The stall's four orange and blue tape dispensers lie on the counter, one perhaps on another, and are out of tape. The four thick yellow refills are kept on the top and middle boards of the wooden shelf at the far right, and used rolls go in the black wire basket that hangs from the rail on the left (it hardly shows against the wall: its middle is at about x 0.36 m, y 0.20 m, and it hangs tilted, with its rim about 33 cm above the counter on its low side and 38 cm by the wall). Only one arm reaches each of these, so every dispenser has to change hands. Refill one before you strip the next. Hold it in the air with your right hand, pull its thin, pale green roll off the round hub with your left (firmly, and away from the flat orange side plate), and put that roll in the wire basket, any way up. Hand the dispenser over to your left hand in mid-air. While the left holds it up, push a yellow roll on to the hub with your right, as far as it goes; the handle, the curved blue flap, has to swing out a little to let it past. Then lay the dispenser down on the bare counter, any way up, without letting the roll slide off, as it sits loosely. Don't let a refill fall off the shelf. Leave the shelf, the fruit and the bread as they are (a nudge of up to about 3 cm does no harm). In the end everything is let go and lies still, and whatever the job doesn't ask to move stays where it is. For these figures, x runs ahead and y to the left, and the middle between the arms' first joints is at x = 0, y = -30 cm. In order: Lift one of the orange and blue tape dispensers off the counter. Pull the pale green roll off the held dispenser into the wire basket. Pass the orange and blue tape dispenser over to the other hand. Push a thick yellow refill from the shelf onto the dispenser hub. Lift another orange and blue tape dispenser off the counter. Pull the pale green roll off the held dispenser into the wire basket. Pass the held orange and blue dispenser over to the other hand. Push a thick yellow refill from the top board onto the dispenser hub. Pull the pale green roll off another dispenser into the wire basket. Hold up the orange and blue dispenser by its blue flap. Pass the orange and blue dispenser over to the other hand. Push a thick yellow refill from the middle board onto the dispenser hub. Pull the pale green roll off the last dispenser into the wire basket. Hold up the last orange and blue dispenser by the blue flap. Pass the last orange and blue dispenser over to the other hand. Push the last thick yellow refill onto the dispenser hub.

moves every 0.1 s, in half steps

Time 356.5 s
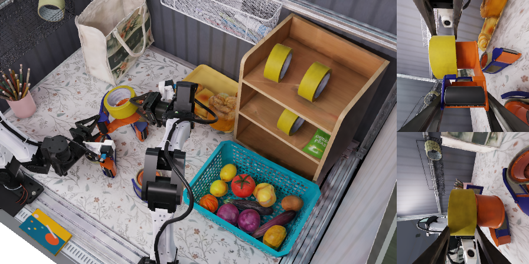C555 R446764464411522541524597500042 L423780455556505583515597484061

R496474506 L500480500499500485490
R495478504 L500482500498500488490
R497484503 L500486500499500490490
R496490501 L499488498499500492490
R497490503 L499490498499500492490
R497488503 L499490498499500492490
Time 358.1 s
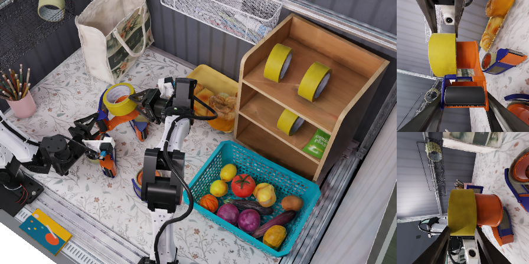C555 R446761465412523541524597498042 L423779455554503584520597484061

L503494497499504496490
R498492501 L503494497499504496490
R497484503498500501490 L503494497499504496490
R495476504497502499490 L503494497
R496470506 L503494497
R497476505 L503498497
R497482503 L503502497
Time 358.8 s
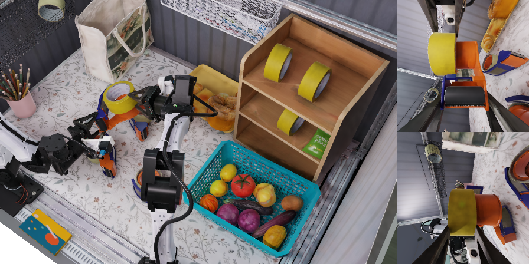C555 R446759465413525542525597494042 L423777455555502584523596483061

R497486503 L503504497
R497486503 L503504497
R497486503 L503504497
R497486503 L503504497
R497486503 L503504497
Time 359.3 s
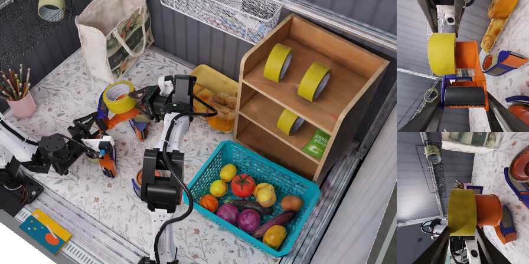C555 R446759465413525542525597494042 L423777455555502584523596483061

R499486503 L504504499
R499486503 L504504499
R498488501 L502504499
R500490500 L502504499
R500490500 L502506499
R500490500 L502506499
R500490500 L502506499
R500490500 L502506499
R500492500 L502506499
R500492500 L502506499
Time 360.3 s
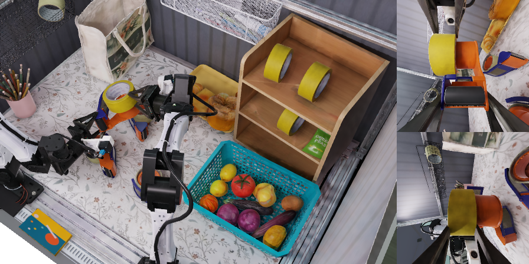C555 R446759466413525542525597494042 L423777455555501584524596483061

R500492500 L502506499
R500492500 L500506500
R500492500 L500506500
R500492500 L500506500
R500492500 L500506500
R500494500 L500506500
R497494499 L500506500
R497494499 L500506500
R500494500 L500506500
R499494498 L500506500
R499494498 L499506498
R497494499 L499506498
R497496499 L500506500
R499496498 L500506500
R496486501496500499490 L500506500
R492478503493500498490 L500506500
R487478506485502492490 L498506501
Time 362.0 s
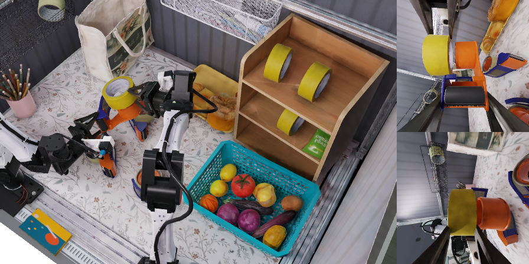C555 R446755466413524543525597497042 L424777455556501583523596483061

R482496508473504488490 L494504502
R480522509464508480490 L494504502
R483550512457510478490 L494502502
R491572511455510477490 L496502501
R495578510456510476490 L496502501
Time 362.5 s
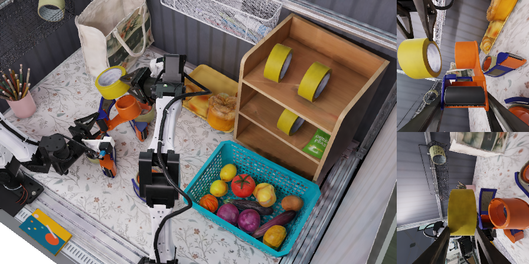C555 R442746469416535543534594491042 L424777455557502582522596483061

R496574508460508475490 L496502501
R496564506465508476490 L497500503
R495558504469506477490 L497502503
R498560501473504483490
R501564497475504487490
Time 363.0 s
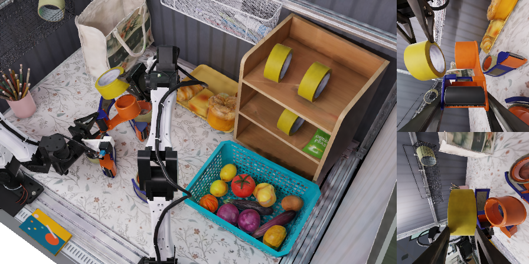C555 R441747470422546541544588483042 L424777455556502583522596483061

R504564499476504491490
R503560501479504494490
R501554504482502496490
R501546504486502496490
R500534500489500497490
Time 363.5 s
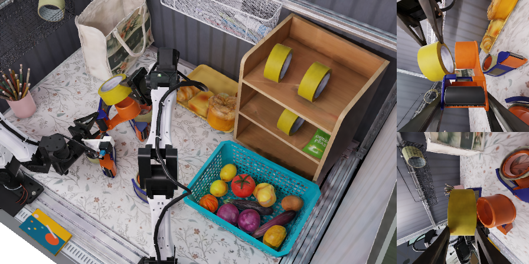C555 R442754470424552539546585476042 L424777455556502583522596483061

R499514498
R499502496
hold
R498496501
R498496501
R498496501
R498496501
R500496500
hold
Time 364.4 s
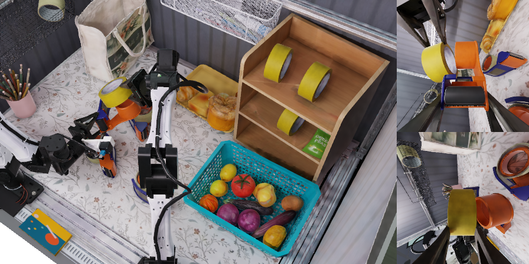C555 R441755469424553537547585474042 L424777455556502583522596483061

R500496500
hold
R505500503
R508504506503498503490
R512510504505498503490
R512516504508498504490
R515518499508498504490
R520510496508500504490
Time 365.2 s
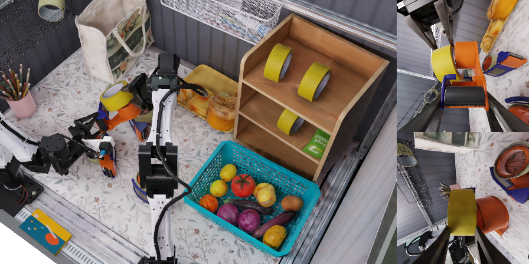C555 R442761470423553536547585474042 L424778455556502583522596483061

R523486492511500503490
R527478487511500501490 L500494500
R533480485515500508490 L500492500
R536484482518502515490 L500494500
R536492482518504523490 L498494501
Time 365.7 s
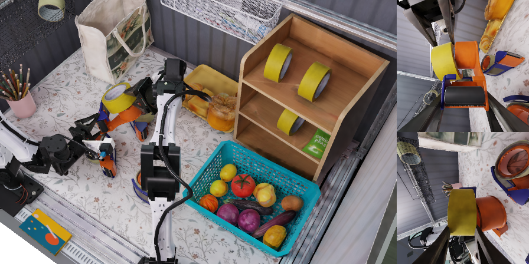C555 R443761468420548536543588478042 L424779455556503582520597483061

R533496485518506530490 L498492501
R528500491516504530490 L496490501500498494490
R525504492514504531490 L495490504500496494490
R522508495509504520490 L495488504499496492490
R520514498506506511490 L495488504499496492490
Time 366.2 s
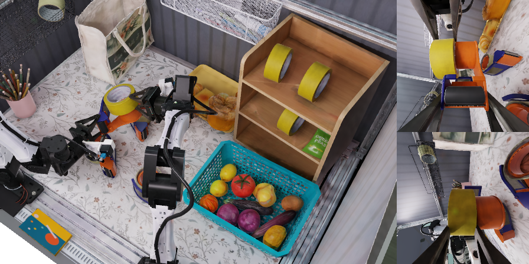C555 R446762466412527540524596489042 L424779455557504582517597484061

R520520498501508504490 L497488503499496490490
R522530497500508500490 L497488503499498490490
R526538496495510497490 L499488503499498490490
R526544496492510496490 L499488503499498490490
R526546496490512495490 L501488502497498491490
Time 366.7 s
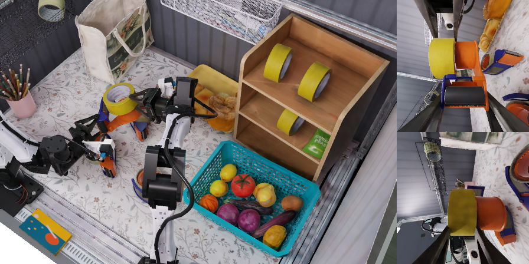C555 R446762466410521539521598496042 L424779455557503582518597484061

R526550496488512496490 L501488502497498491490
R528556495485514494490 L499488503497498491490
R528556497484514495490 L499488503497498492490
R524560496479514492490 L499488503497498492490
R520566496474514492490 L501488502497498492490
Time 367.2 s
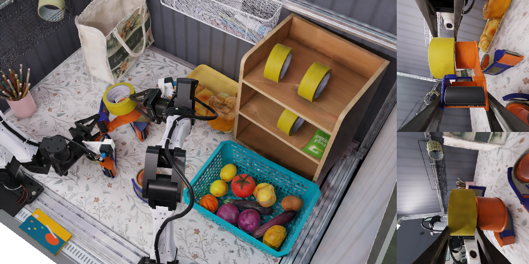C555 R446762465410519539521598499042 L424779455557503582518597484061

R520566496473516490490 L501488502497498492490
R520566496474516492490 L501488502497498492490
R520566496474514492490 L501488502499498492490
R520566496474514492490 L500488500500498494490
R520566496474514492490 L500488500500498494490
R520566496474514492490 L500488500500498494490
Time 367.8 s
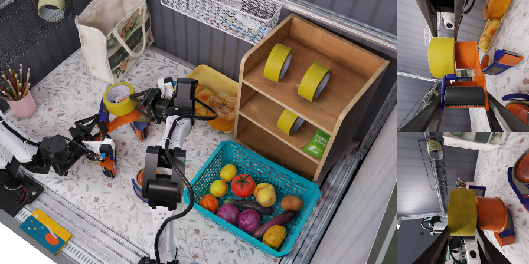C555 R446762465410519539521598499042 L424779455557503582518597484061

R520564496474514492490 L501488502500498494490
R518560498476514491490 L501488502499498492490
R518558498477514493490 L501486502499498492490
R518556498479512492490 L501484502499498492490
R518556498479512492490 L501484502499498490490
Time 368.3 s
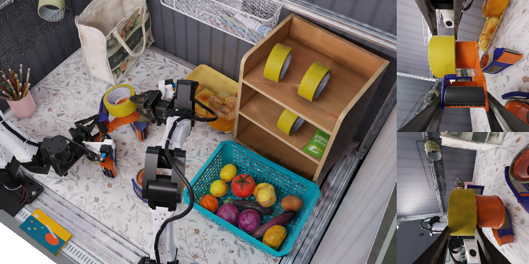C555 R446763465410521539522598498042 L423780455556504583517597484061

R517552501479512492490 L502484499499502490490
R517552501477512495490 L502484499499502490490
R517552501477512495490 L502484499499502490490
R517552501477512495490 L502484499498502488490
R517550501477512495490 L502482499498502488490
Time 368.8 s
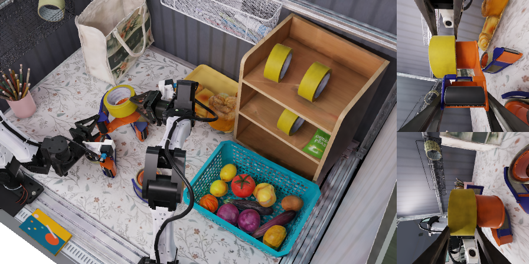C555 R446763465411521540522598498042 L423780455556504583516597484061

R515548501477512495490 L502482499498502488490
R515548501477512495490 L502482499498502488490
R515548501477512495490 L502482499498502486490
R517546501477512495490 L502482499498502486490
R517548501477512495490 L504482499498500486490
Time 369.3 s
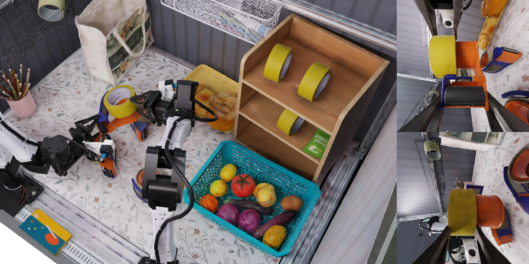C555 R446764465411521540522597498042 L423780455556505583515598484061

R515546501479512494490 L504482499498500486490
R516546503479512494490 L502482499498500486490
R515546501479512494490 L502482499499500485490
R515546501479512494490 L502482499499500485490
R515546501479512494490 L502482499499500485490
R515546501479512494490 L502482499499500485490
R500500500500500500490 L502482499499500485490
L502482499499500485490
L502482499499500485490
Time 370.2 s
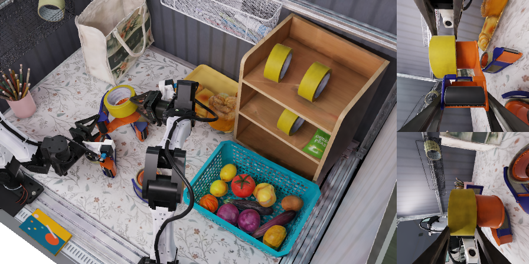C555 R446763465411521540522597498042 L423780455556505583515598484061

R502506499 L502482499498500486490
R502506499 L502482499498500486490
R502506499 L502482499498500486490
R502508499 L502484499498500488490
R500508500 L500484500498500488490
R497490503 L500484500498500488490
R492472507 L500484500498500488490
R485454511485504494490 L500484500498500488490
R476444516475506489490 L499488498499502490490
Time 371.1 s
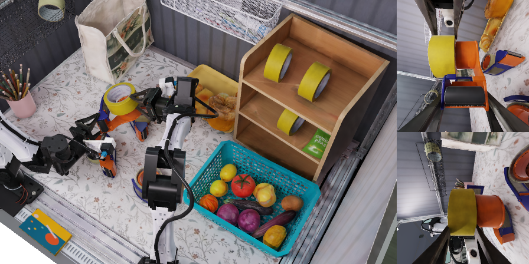C555 R446760466412524540524597494042 L424778455555502583521596483061

R473450521470508480490 L496496499500502494490
R471468522468508473490 L497508497501504504490
R476488516472506471490 L500522494505506515490
R482496510477504470490 L504528492505508522490
R485498505483502474490 L504530492505508522490
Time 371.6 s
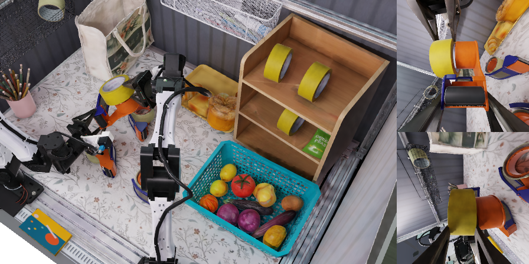C555 R443755470420546538540588476042 L423774456553499585531593482061

R486496502489500478490 L504528492505508522490
R487492500496496489490 L504526492504506520490
R485486501504494494490 L503520495503506516490
R486478502511494501490 L501516497504502511490
R482472504514494504490 L500512500503500508490
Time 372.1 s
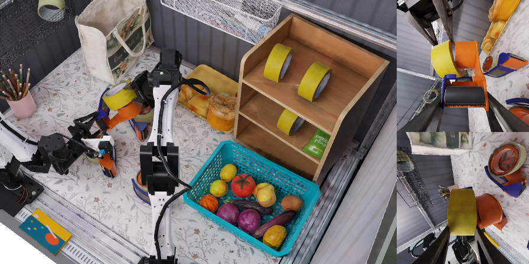C555 R444759469426558535547581466042 L424777455556501583524596483061

R479466507516492505490 L498506501
R480464509516492505490 L498506501
R480464509516492505490 L499504503
R482466508515494508490 L499504503
R487468506513494506490 L500506500
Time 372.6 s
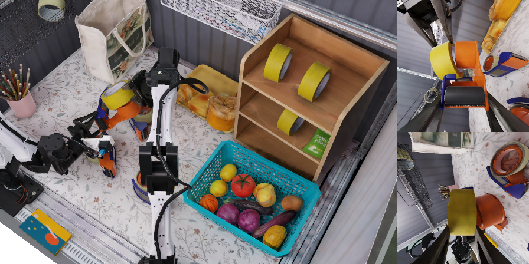C555 R442758470426557535548582469042 L423777455555501583524596483061

R491472505511496507490 L502506499
R495474504511498507490 L500506500
R497482503506498506490
R498488501
R501490497
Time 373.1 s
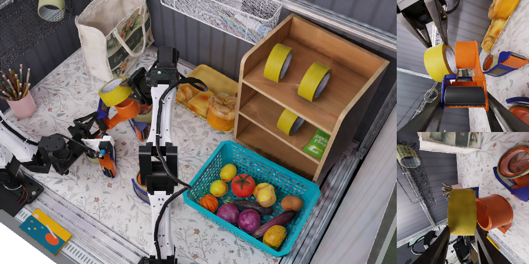C555 R441755471423554535547584473042 L423777455555501583523596484061

R501492497
R504494499
R504496499
R503496497
R501496497
R501496497
R501496497
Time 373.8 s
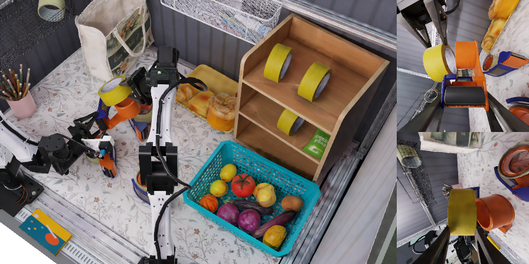C555 R441755471423553535546585473042 L423777455555501583523596484061

R501496497
R501496496
R501496496
R501496497
R499496498
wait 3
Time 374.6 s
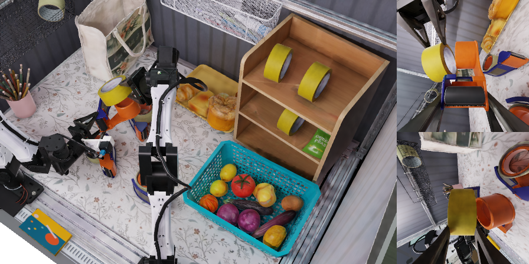C555 R441755470423553536546585473042 L423777455555501583523596484060

hold
hold
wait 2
R503512497503502497490
R506520492507502496490
R506518494508504497490
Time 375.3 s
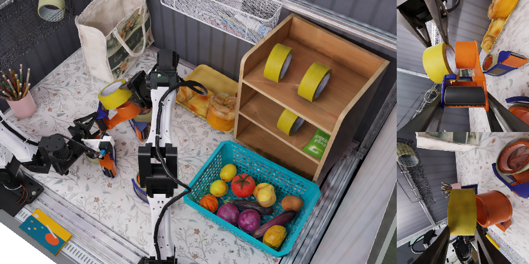C555 R441757468423554535546584472042 L423778455555501583523596484060

R511508507511504496490
R513506513509504497490
R513508515507504496490
R514514510505504496490
R517512507505504496490
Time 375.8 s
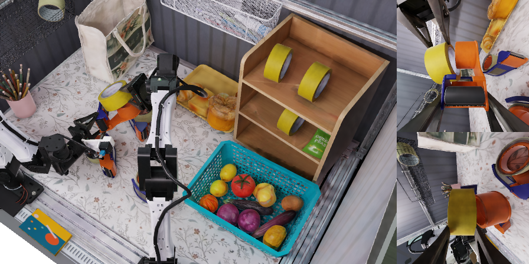C555 R441758468423552537546585474042 L423778455555501583522596484060

R521510506505504496490
R522506503
R520506504
R514508504
R509508503
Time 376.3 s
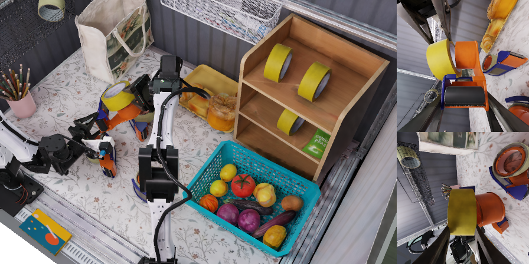C555 R443758468424552538545585474042 L423778455555502583522596484060

R506506504
R508506504
R506506504
R505506503
R505506503
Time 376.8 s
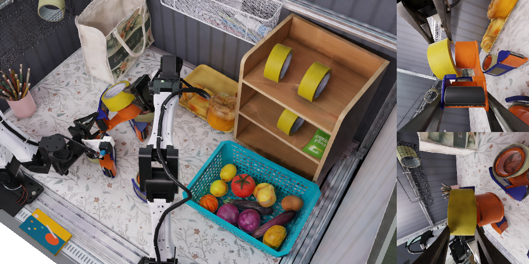C555 R443759468424552539546585475042 L423778455555501583522596484060

R505504503
R505502503
hold
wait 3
R504504501500498500490
R511508501501496502490
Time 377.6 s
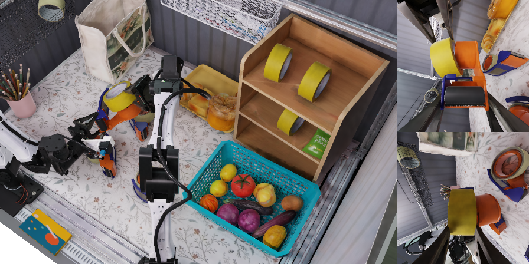C555 R444759468425553539547585475042 L423778455555501583523596484060

R512508498
R511510496
R510506499504496507490
R511502501510498511490
R511500501511498513490
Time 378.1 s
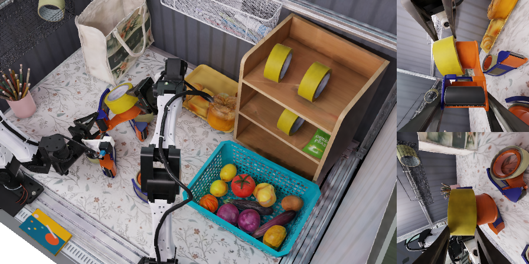C555 R446761467423550539545586478042 L423778455556501583522596484060

R509496503513500515490
R508496504511500515490
R508498504509500516490
R508496504508500516490
R509496503508502516490
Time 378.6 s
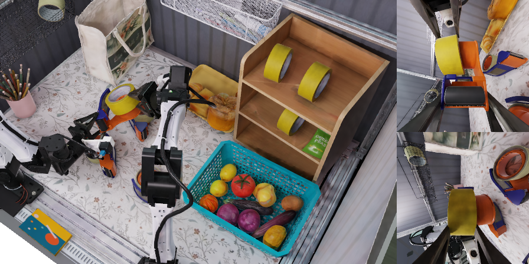C555 R447762466419543541539590482042 L423778455556501583522596484060

R509498501508502516490
R509496501508502516490
R507496502508500516490
R507496502508500516490
R507494502508498516490
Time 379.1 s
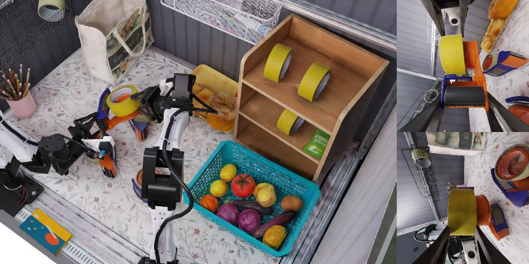C555 R448764466417535543532594484042 L423778455555501583523596484060

R504494501509498514490
R504492501509498514490
R504494501508500512490
R504496501508500510490
R504498501504500507490
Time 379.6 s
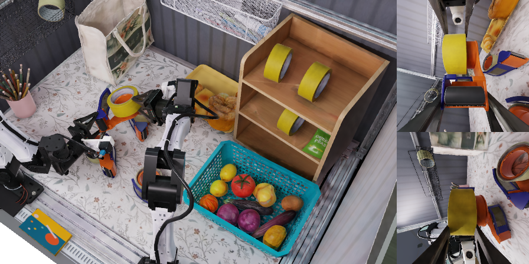C555 R448765466415529544526596487042 L423777455555501583523596484060

R502504499501498504490
R498508501498498501490
R496510499
R496510499
R498510501
R498510501
R498510501
R496510501
R498510501
R498510501
R498510501
R498508501
R498508501
R498508501
R498508501
R498508501
R498506501
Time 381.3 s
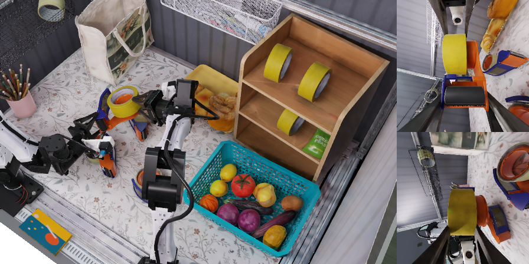C555 R448765466415529543526596488042 L423778455555502583522596484060

R500506500
hold
hold
hold
R500496500
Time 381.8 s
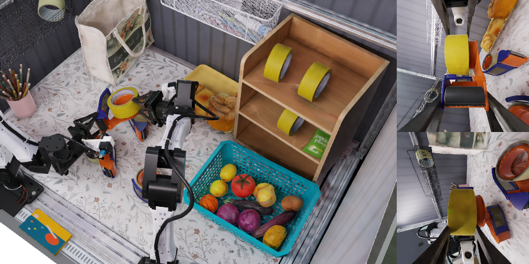C555 R448766466414529543526596487042 L423778456555501584522596484060

R500496500
R500496500
R500496500
R500496500
R506506498500502500490
R512514498
R510514499
R508516499
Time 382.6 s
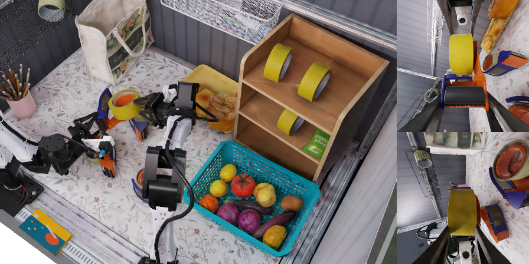C555 R449768465415529543526596485042 L423777456555501584523596484060

R509516501504502499490
R507514502
R509516501506500500490
R509518503508500499490
R509518503506502500490
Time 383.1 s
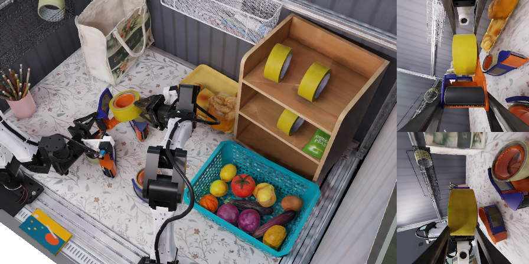C555 R449770465414528543525596487042 L423778456555501584523596484060

R504516501502500499490
R497512499497500499490
R497512499
R499512498
R502512499
R502512499
R500512500
R502512499
R502512499
R502512499
R500512500
R500510500
R502510499
R502510499
R502510499
R500510500496502499519
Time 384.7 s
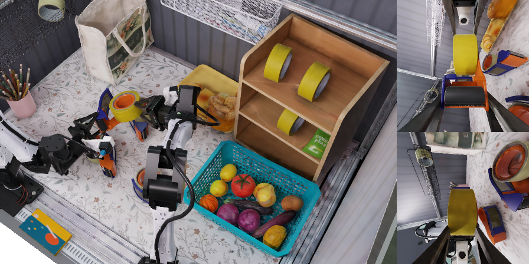C555 R449770465414527543525596489042 L423778455555502583522596484060

R502510499496502499519
R502510499496502499517
hold
R499494503
R499494503
R501494502
R501494502
R523488492
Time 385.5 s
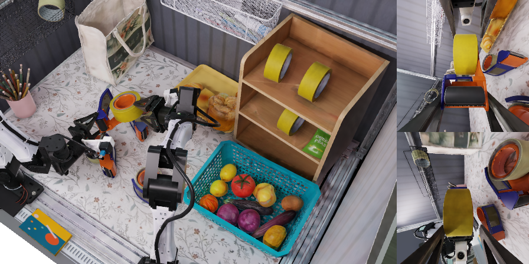C555 R449772465414529543525596486059 L423778455555502583522596484060

R545482483504502499500
R534490462498500486500
R520494445491500473500
R493500441491498459500 L493496504499496496490
R475506439489496449500 L492494507498494494490
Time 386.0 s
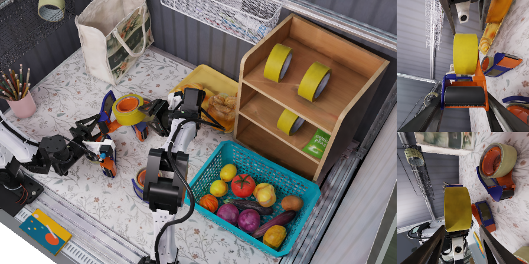C555 R453773460419539543536592484059 L425779454559503581519597483060

R467516444491492446512 L473490532494492483490
R459526446488490445512 L455488555489492472490
R473524456490492457507 L459486554489494472490
R485508467496492461500 L465486547489504472490
R491490478503492463500 L474498542490512476490
